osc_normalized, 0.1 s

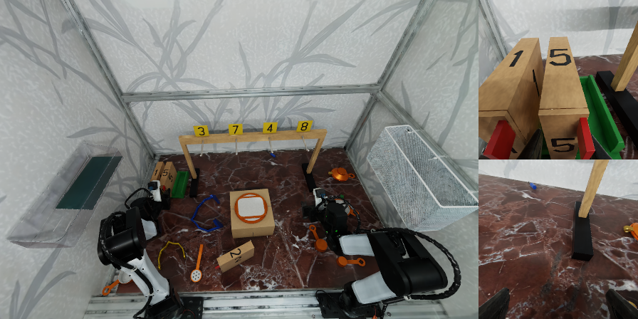R 374 -267 61, 90 8 -43, 14 -99 10, 91. L 450 424 71, 96 -6 -26, -6 -100 -1, 39. Camera -54 50 869, 65 1 -76, -2 -100 -3

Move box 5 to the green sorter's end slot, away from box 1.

[0.000, 0.000, 0.000, 0.000, 0.000, 0.000, -1.00, 0.003, 0.000, 0.002, 0.000, 0.000, 0.000, 0.15]
